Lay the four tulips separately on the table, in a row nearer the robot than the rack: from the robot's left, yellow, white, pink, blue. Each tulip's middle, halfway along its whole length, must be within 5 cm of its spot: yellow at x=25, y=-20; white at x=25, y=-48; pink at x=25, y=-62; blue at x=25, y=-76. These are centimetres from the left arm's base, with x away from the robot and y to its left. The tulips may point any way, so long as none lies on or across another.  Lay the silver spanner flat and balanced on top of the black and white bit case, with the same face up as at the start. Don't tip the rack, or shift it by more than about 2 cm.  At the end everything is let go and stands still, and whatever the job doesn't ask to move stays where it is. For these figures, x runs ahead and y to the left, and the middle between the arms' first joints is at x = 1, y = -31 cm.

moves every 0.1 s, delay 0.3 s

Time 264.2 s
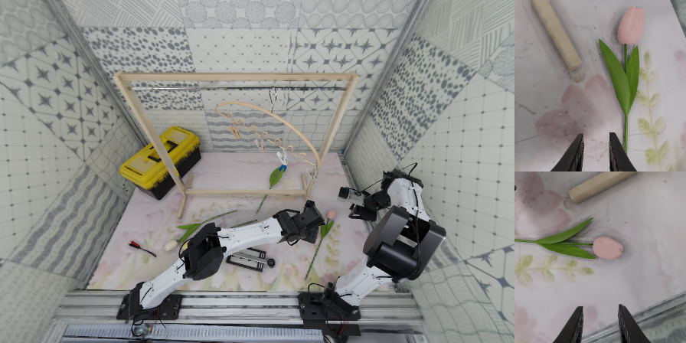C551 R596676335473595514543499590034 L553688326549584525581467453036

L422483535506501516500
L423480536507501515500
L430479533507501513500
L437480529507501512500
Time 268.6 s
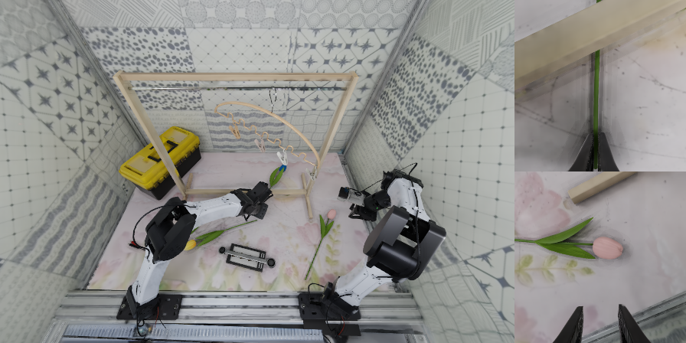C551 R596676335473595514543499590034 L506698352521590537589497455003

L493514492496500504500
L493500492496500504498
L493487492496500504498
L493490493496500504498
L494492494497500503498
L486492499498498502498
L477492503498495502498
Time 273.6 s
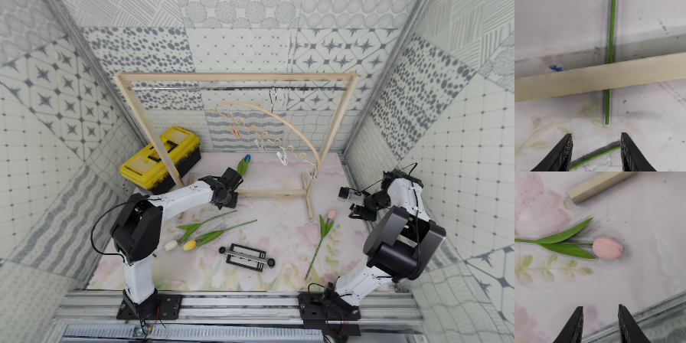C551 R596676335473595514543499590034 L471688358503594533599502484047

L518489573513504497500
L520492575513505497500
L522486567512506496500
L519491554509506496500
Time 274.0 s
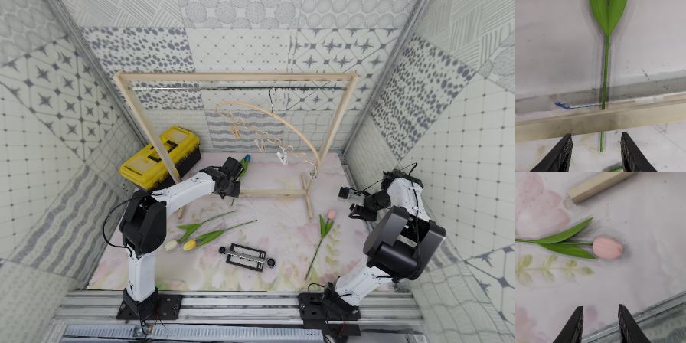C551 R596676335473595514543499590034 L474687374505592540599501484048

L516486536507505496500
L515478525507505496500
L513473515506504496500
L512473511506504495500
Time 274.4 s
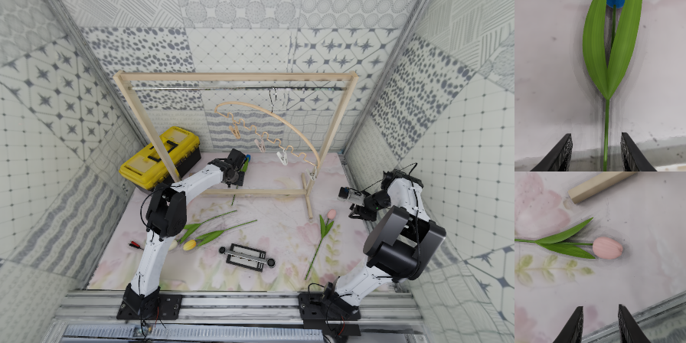C551 R596676335473595514543499590034 L477692392507589545598502482048

L511475509506503495500
L511476508505503495500
L510476508505502495500
L510476508505502496500
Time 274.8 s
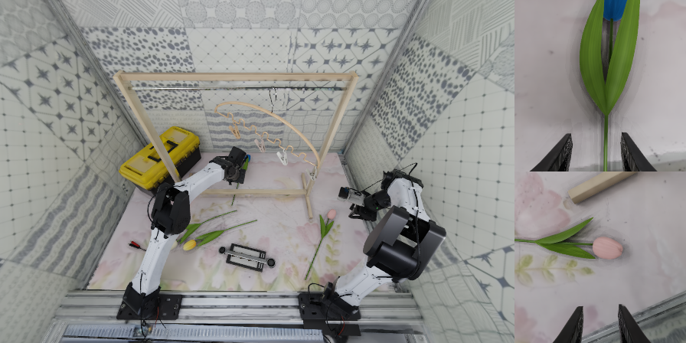C551 R596676335473595514543499590034 L478691394507589545598502481048

L509478508505502496500
L507482506504502497500
L505489503503501498500
L503491502
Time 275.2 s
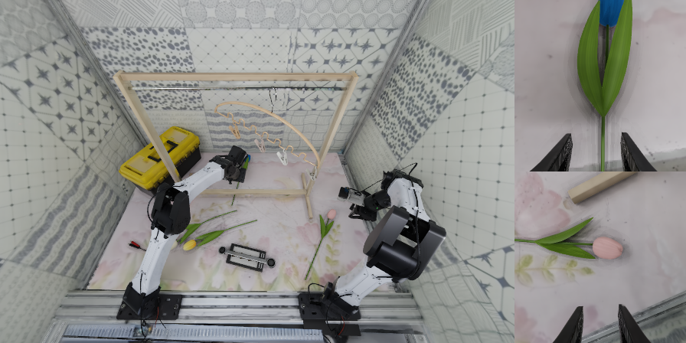C551 R596676335473595514543499590034 L479688395510588547598500480048

L503492502
L503492502
L502492502
L501493502
L500493501
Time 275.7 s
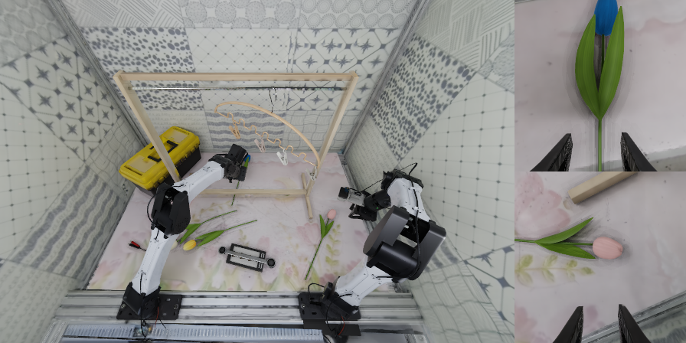C551 R596676335473595514543499590034 L480688395511587548598499479048

L500494501
L500495500
L500496499
L499499499
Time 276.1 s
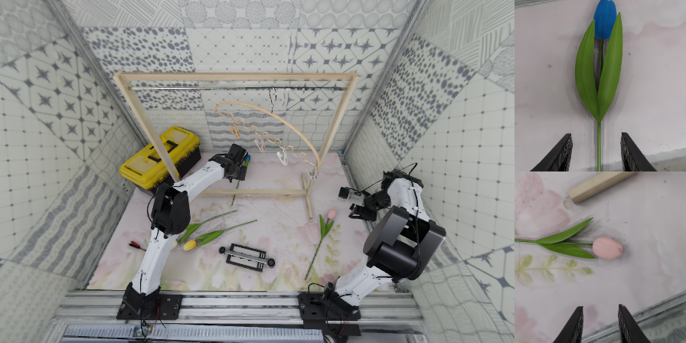C551 R596676335473595514543499590034 L480687396511587549598499479048

hold
L498503499
L499504499
L499505498
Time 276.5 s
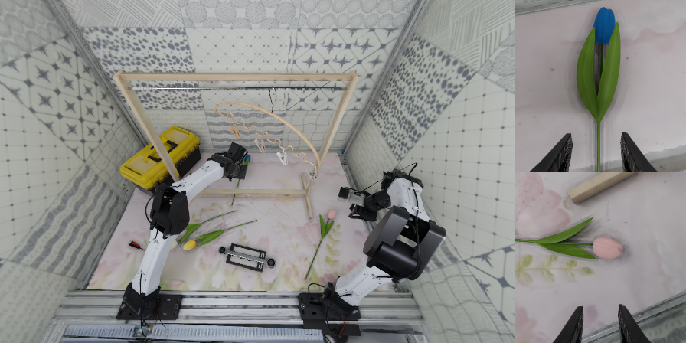C551 R596676335473595514543499590034 L480685396512586550598499479048

L499504498
L499504499
L499502500
hold
hold
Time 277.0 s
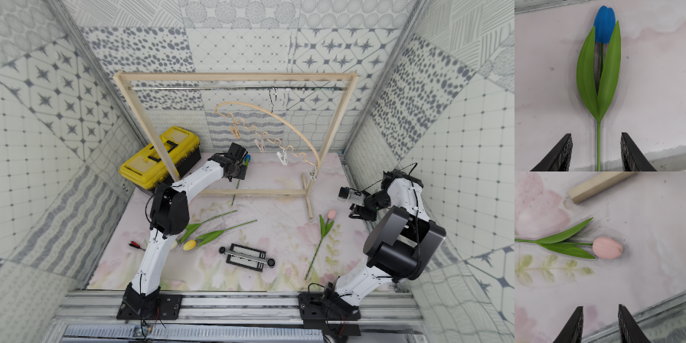C551 R596676335473595514543499590034 L480685396512586549598499479048

L500513499
L500524498
L500531498
L500530501
L502525505
L503526506
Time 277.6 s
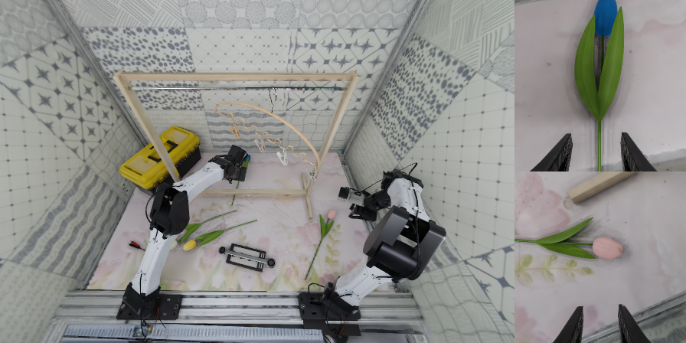C551 R596676335473595514543499590034 L479692394511587547598499479048

L502522505
L502519503
L501518502
L500519500
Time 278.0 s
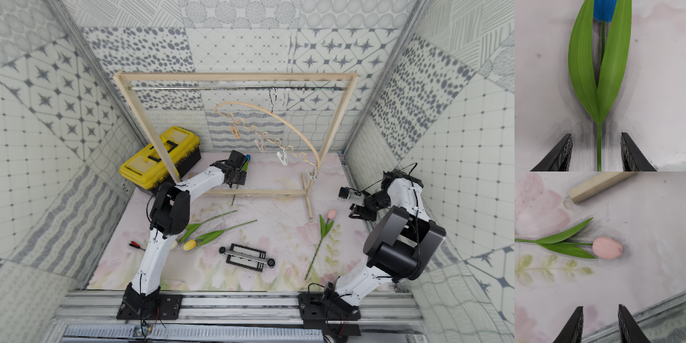C551 R596676335473595514543499590034 L480695395512586550598499479048

L499520499497500502500
L499521499497500502500
L499519498497500502460
L499513499498500501460
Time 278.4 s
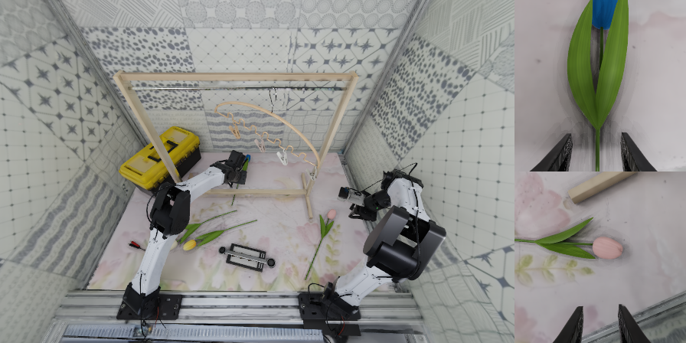C551 R596676335473595514543499590034 L480694396513585551598498479048

L500505500499500500472
L499505499499501501494
L500504498
L500504498
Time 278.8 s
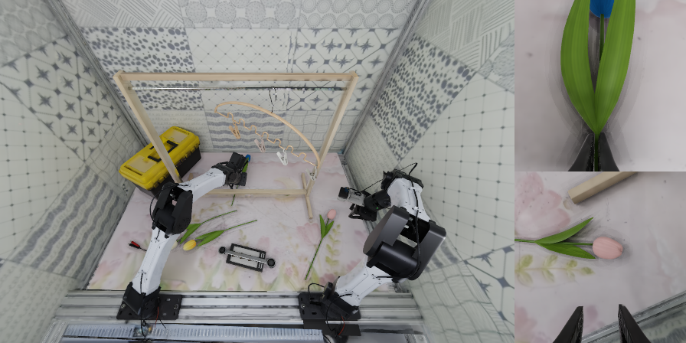C551 R596676335473595514543499590034 L480698396512586550598499479003

L500504498
L499495498
L499485498
L499489498
L500492498
L494493503500508500499
L487493507500516500499
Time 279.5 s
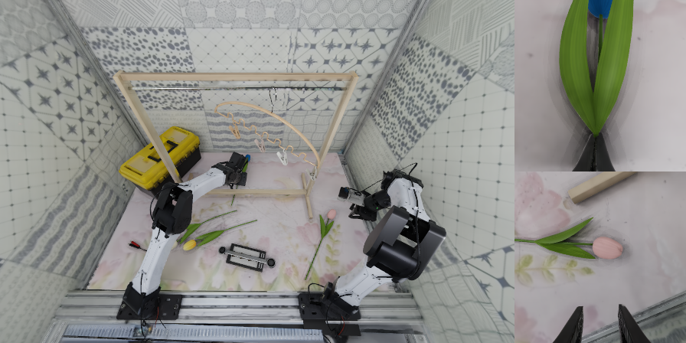C551 R596676335473595514543499590034 L480698395511586549598499479002

L481492511500525500499
L476492513500530499499
L477492510500531499499
L482492508500531500499
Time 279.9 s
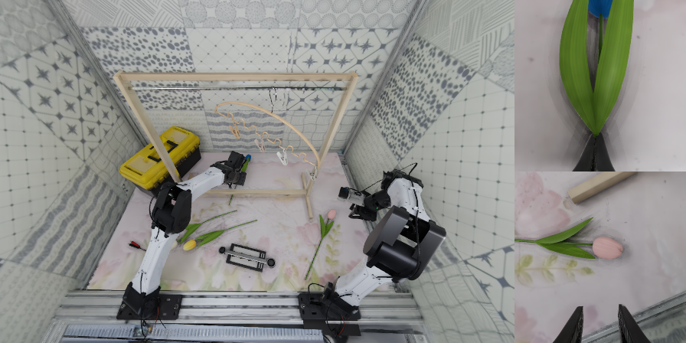C551 R596676335473595514543499590034 L478698397516586548595500469002

L487494506500530500499
L491496505500530499499
L490495503499531499499
L488495501499532499499
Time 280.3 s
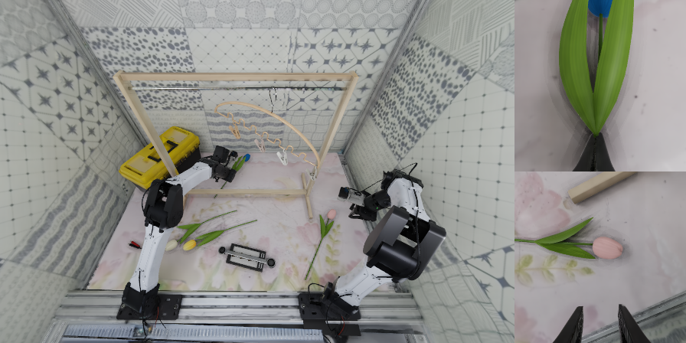C551 R596676335473595514543499590034 L468698402526587542584501446002

L491493498498527499499
L494492493497523499499
L500477489498516497499
L504462487500511494499
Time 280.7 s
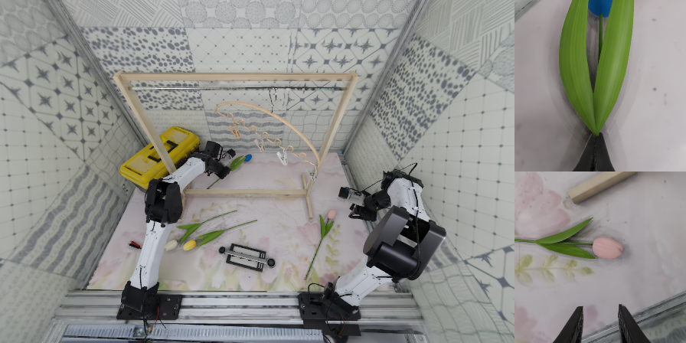C551 R596676335473595514543499590034 L463698407536586536568502426002

L505452489501507492499
L504442493503504492499
L502442497505503493499
L503444500507502493499
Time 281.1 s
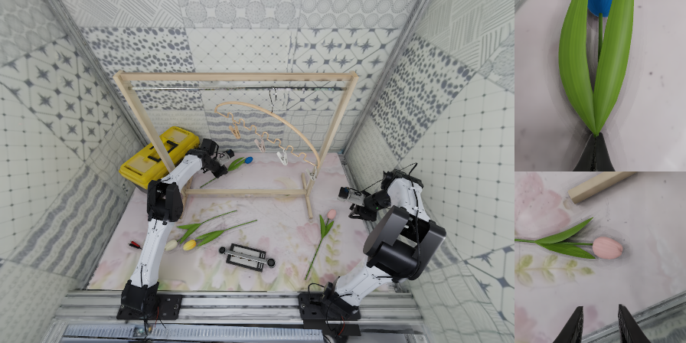C551 R596676335473595514543499590034 L462698405541587529559499419002

L503447502507502493499
L503452502507502494499
L502456502506502494499
L502457502506502495499
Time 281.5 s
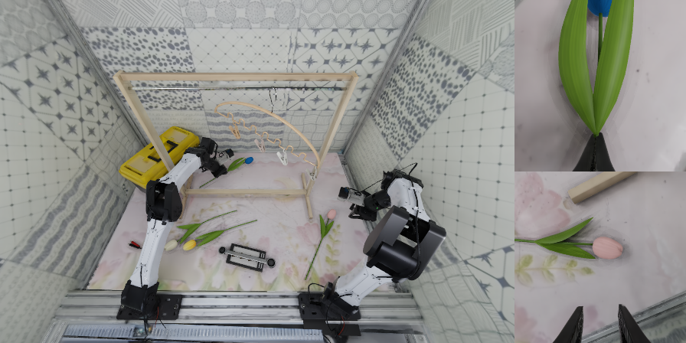C551 R596676335473595514543499590034 L462694404542587527558497419002

L502459503507501495499
L502464503506501496499
L503477502504501497499
L502495501
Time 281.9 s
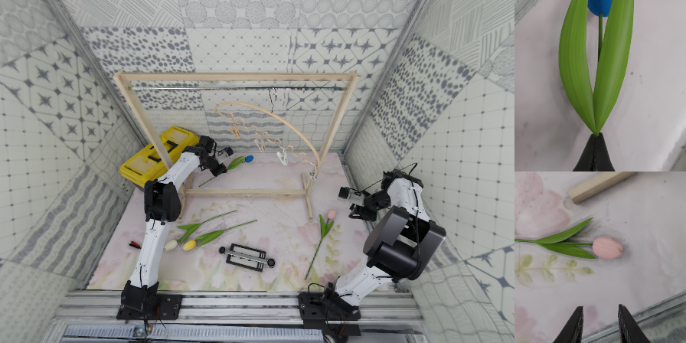C551 R596676335473595514543499590034 L462689404545585528557497418002

L500510500
L499513499
L499513499
L499512499
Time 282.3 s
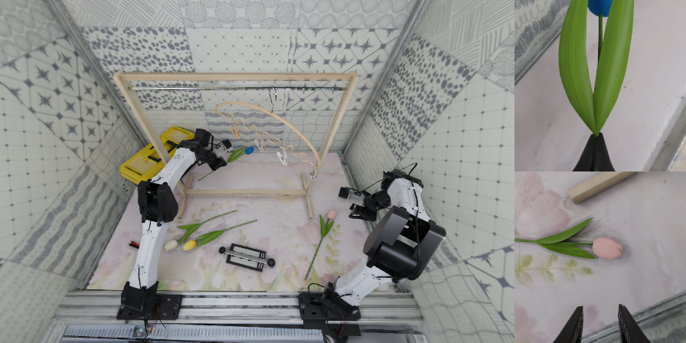C551 R596676335473595514543499590034 L463680405548582532556500417002

L499512499
L499512499
L499512499
L499510500
L499507500
L499502500
hold
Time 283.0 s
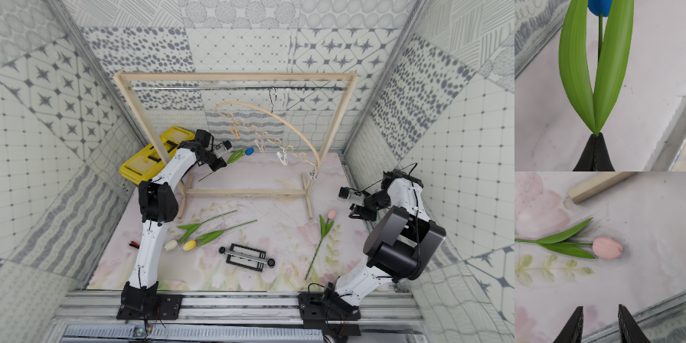C551 R596676335473595514543499590034 L463682404548582531556499417002

L500497500
L500497500
L500497500
L500497500
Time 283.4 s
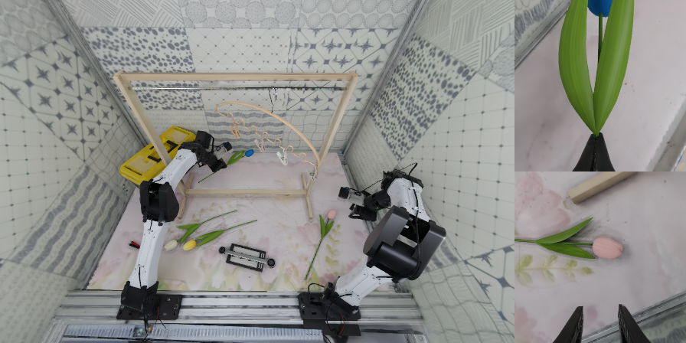C551 R596676335473595514543499590034 L463684404547583530557498418002

L500497500
L500498500
L500498500
L500498500
L498491491499499503499
L497484482496498505499
L499470461493495508499
L501452445492492509499
L513445432492489509499
L523445429495487507499
L531462429496484505499
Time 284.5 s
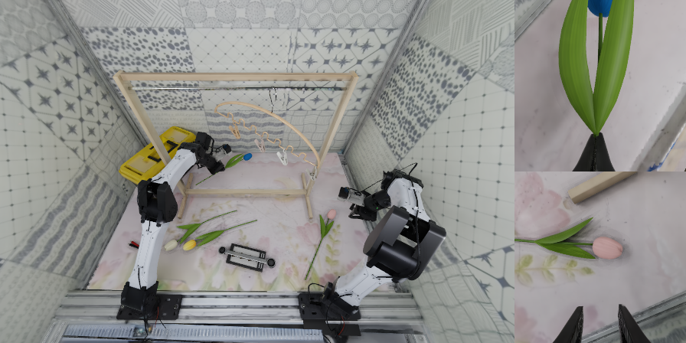C551 R596676335473595514543499590034 L460683395540589524560495420002

L534480431496481503499
L540491439499478501499
L545494447502477500499
L551493453505476498499
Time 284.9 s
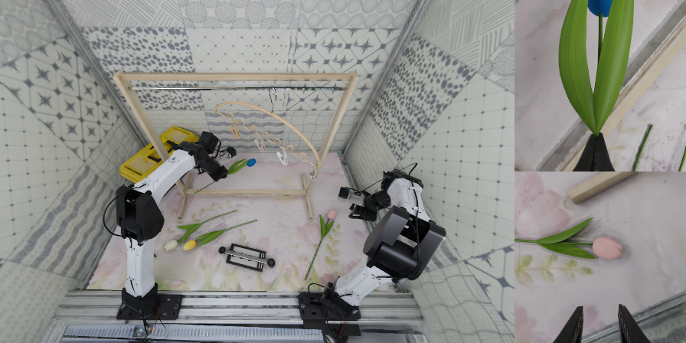C551 R596676335473595514543499590034 L471668370532592522566495425002

L553493457507475497499
L555497460507474497499
L555500463507473496499
L556507466507473496499
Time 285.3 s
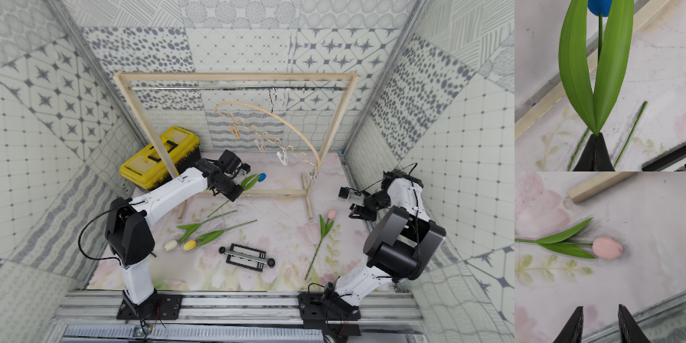C551 R596676335473595514543499590034 L488670349525594524576496435002

L556517469506472497499
L557528473507472497499
L557532475508472497499
L553535477510472496499
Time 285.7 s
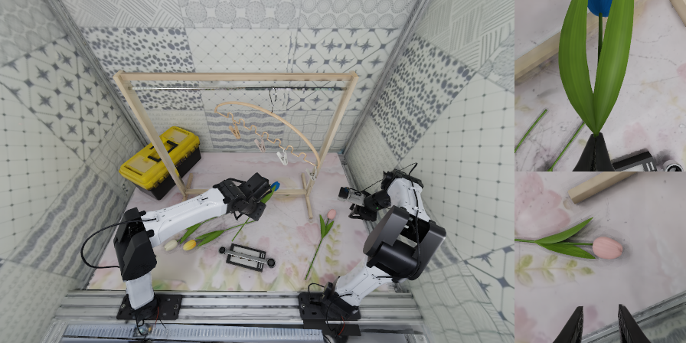C551 R596676335473595514543499590034 L507672333522592532586497449002

L552537480511472496499
L538538487511476497499
L525538493510480498499
L508530501508485499499
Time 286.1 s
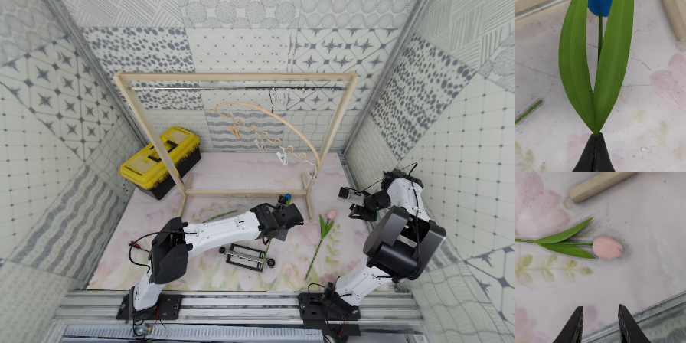C551 R596676335473595514543499590034 L527685322516590540594499466002

L503521507507489498499
L502509510506492497499
L500505507505494499499
L497506506504495501499
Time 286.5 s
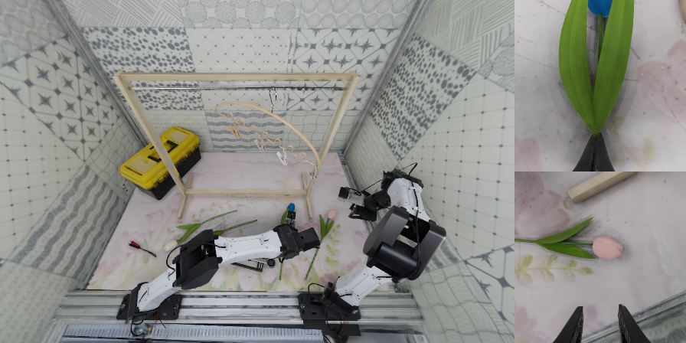C551 R596676335473595514543499590034 L533696318511588545598499478002

L496507505504496502499
L496507505504497502499
L496507505504497502499
L497506504503497502533
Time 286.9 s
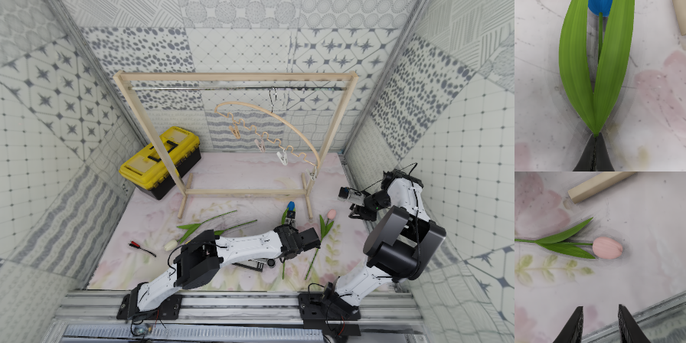C551 R596676335473595514543499590034 L534696319512588546598497480001

L497505502502498502533
L498503501501499501521
hold
hold
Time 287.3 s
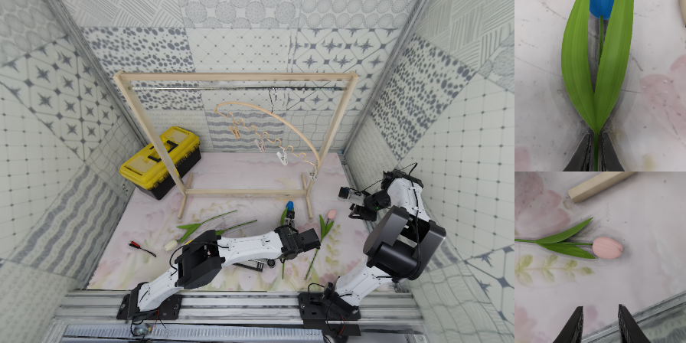C551 R596676335473595514543499590034 L533698320509587549599499483033

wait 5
R489501497498506499500 L500485499
R478501494497513498500 L500470499
R461502488495523496500 L498460500499501499500
R448502487494531495500 L496453501499502498500
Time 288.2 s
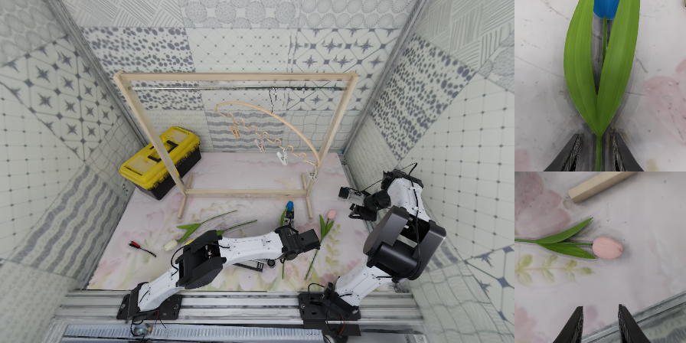C551 R596676335473595514544499590034 L533698320509586550599499483033

R445503487495537495500 L475457503496509498500
R448506488496542496500 L458456506493515497500
R452509488497544497514 L438461512490522496515
R454510488499545497514 L437465518489527493515
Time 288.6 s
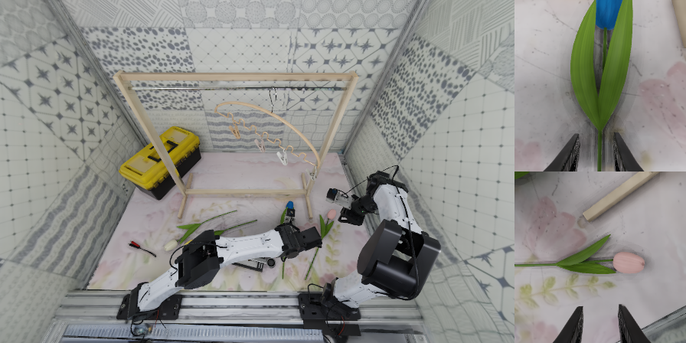C551 R579676329480597513561502579034 L531692320508587549598501482033

R456511489501544498507 L439475518490532493508
R457510490502544498500 L442483514491536494500
R459510493504543499500 L444489511494538494500
R459511495505542499500 L443491511497539494500
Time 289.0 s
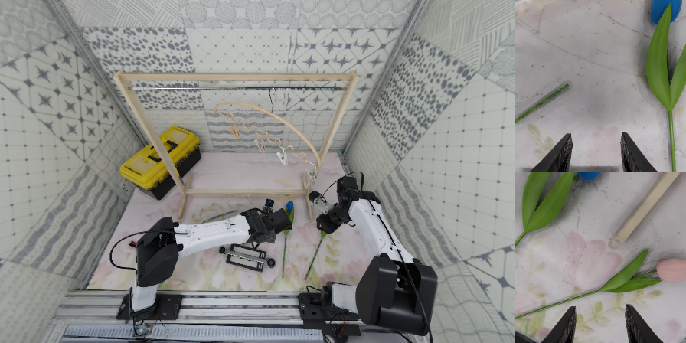C551 R561679323488598515584502554047 L503685326512593536594500467048

R459511495506542500500 L442491511501538493500
R459511496507542500500 L442490511505537491500
R463510499508540500500 L441491510509536489500
R468510501509538500500 L442491510512535488500
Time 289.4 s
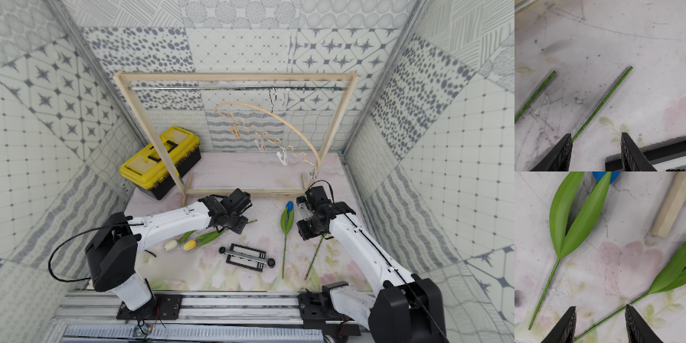C551 R545682317495598517597500526047 L478686331520595523582497444048

R479510503507531500500 L450491509514533488500
R487507505507525500500 L460490508516531488500
R495504508506517500500 L479489505515527488500
R498503508505511499500 L492487503513522489500
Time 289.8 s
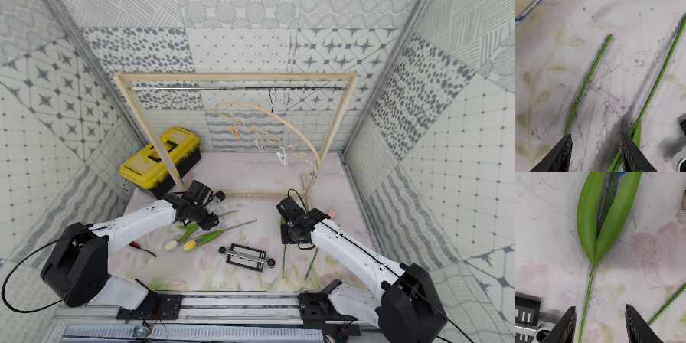C551 R533685314501598522600499497047 L451688334529594520568495427048

R499502508504507499500 L505485503511517491500
R499502507504504499500 L511484502509513492500
R499502507503502499500 L512485502507509493500
R498502507503501499500 L510486501506507493500
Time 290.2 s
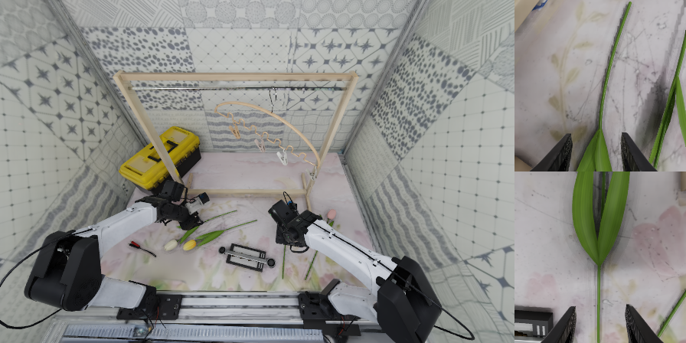C551 R532685314504597523599500484047 L442689335537590521555497417048

R499502505503501499500 L510487502505505493500
R499501504 L509487502505505493500
L508489501504504494500
L505492501502502496500
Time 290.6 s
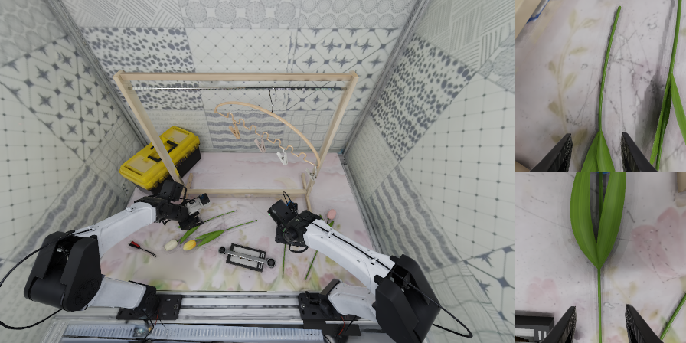C551 R532686316505597526598500482047 L443687335540589522551499414048

R501501499 L503497500
R501501498
R501502498
R501502498
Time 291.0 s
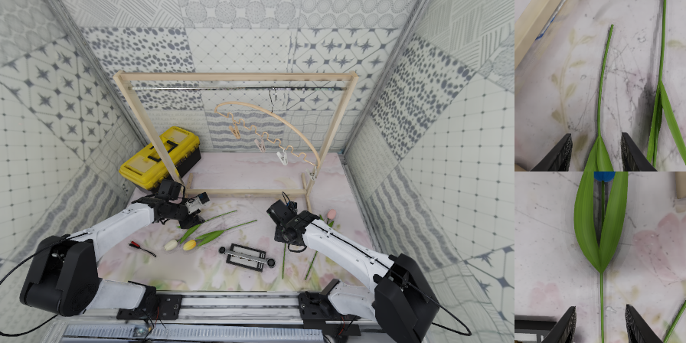C551 R531685316505596527598500482047 L445685335544587524548499412048

R501501498
hold
hold
hold
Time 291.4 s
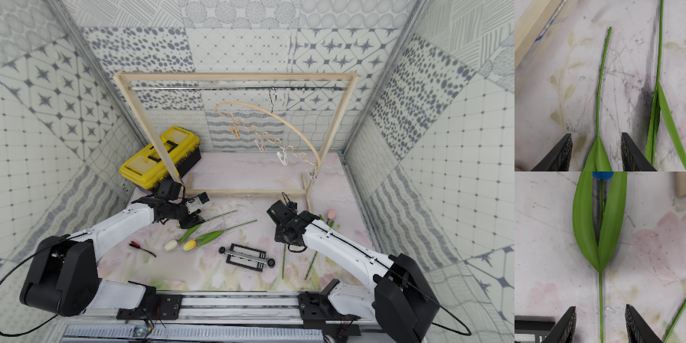C551 R532686316505596527598500482047 L445685335545586523548499412048

L501512501500500500500
L502524502
R500512499 L502533502
R500523499499499499500 L502537502499501500500
R499530500 L502529504
R496529503 L502523506
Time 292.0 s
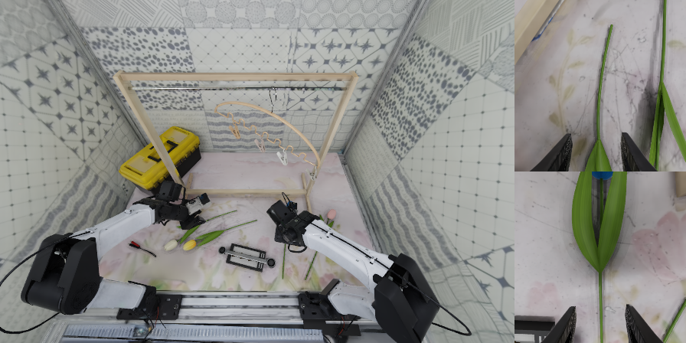C551 R532686316505596527598500482047 L445690335545587523548498412048

R494523507503499502500 L502518505503501499500
R493518508504499503500 L501518504
R493515508504499503500 L501513502
R494513507503499502500 L500512499
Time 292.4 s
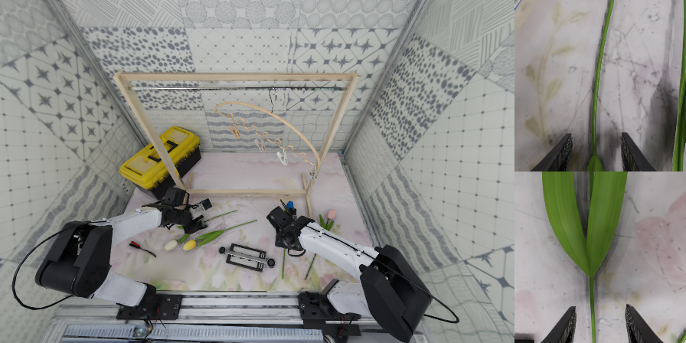C551 R533697314508597523598496482047 L445698335544587522548498412048

R495508506502499502500 L499513496498500502500
R496507504 L498513494497500503500
R498507502 L497513494496500503500
R499506501 L497513493496500503500
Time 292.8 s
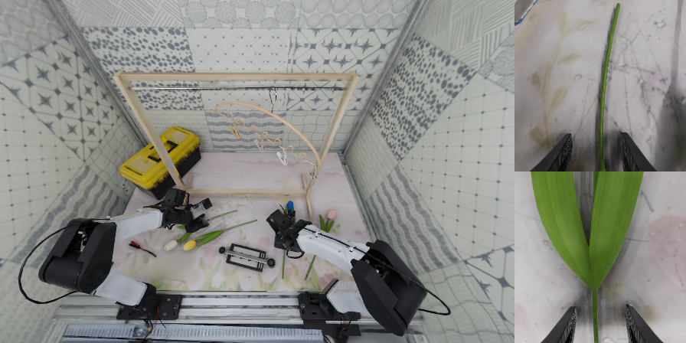C551 R532700315506596526598499482047 L446698338547584526548500412048

R499506501500499500460 L497513493496500503460
R499506501500499500460 L496513493496500504460
R499507500499499500473 L495512494497500505472
R498507498498499501494 L494512493496499505493
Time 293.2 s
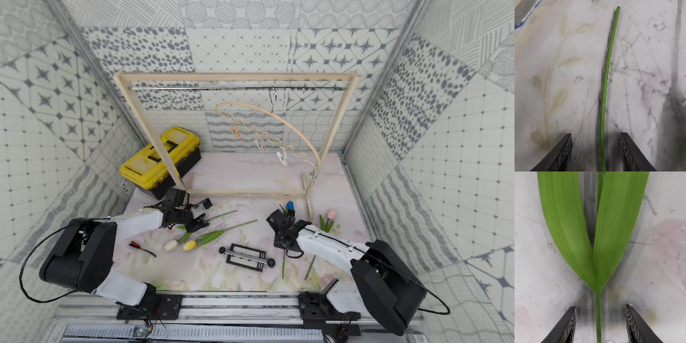C551 R532700316506596527598499482027 L447698338549583525547499412029

R498506498 L493512493496499505500
R497506498 L493511493496499505500
R497506498 L493512493496499505500
R497506498 L493512493496499505496
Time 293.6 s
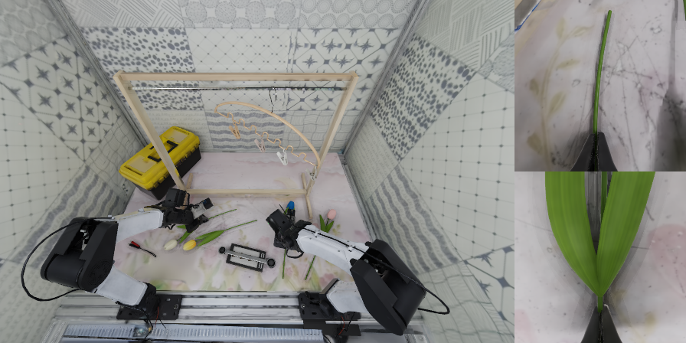C551 R532700316507596528598498482002 L447698338550583526546499411004

R497496498 L493501493496499505496
R497487498 L493490493496499505496
R497474498 L493477494497499505496
R497462498 L493464494497499504497
R497458499 L496459496499499503496
R499460500 L500458500
R501474497 L503465503
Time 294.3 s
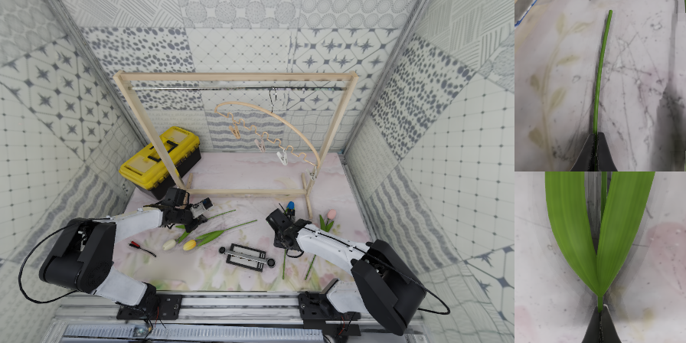C551 R532697316507596526598498482001 L445696336545586522548498412004

R502483496 L504473504503501497497
R501488497 L506477504503501497497
R499488500 L506477506504501496497
R498487502 L507477509506501496497
